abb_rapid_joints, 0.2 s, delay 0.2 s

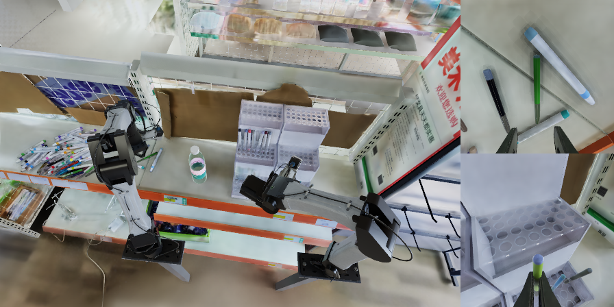R joints 62 91 63 -62 68 90, 263 -147 178, 82 -44 -37, -47 -88 2, 6. L joints 21 118 94 -66 -1 73, 366 450 57, -1 1 -100, -79 -61 0, 37. Camera -157 44 926, 54 3 -84, 9 -100 2
T_ROB_R: MoveAbsJ [62.2,91.2,62.5,-62.3,68.2,89.5], vmax, fine, tool0;
T_ROB_R: g_MoveTo 6.3;
T_ROB_L: MoveAbsJ [20.8,118.3,93.7,-65.6,-0.5,73.2], vmax, fine, tool0;
T_ROB_L: g_MoveTo 37.5;

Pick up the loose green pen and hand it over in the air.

T_ROB_R: MoveAbsJ [61.5,90.9,55.6,-57.3,69.3,92.9], vmax, fine, tool0;
T_ROB_R: g_MoveTo 0.0;
T_ROB_L: MoveAbsJ [21.1,118.7,93.2,-65.6,-0.5,73.3], vmax, fine, tool0;
T_ROB_L: g_MoveTo 36.1;
